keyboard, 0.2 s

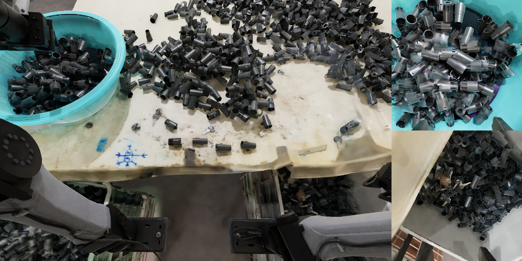R 518 553 64, 0 100 -1, 67 0 -74, 44. L -380 314 376, -21 86 47, 98 17 13, 59. Camera 563, -1 91 42, 100 1 0

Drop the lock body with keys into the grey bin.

R> d5 r15 w23 e2
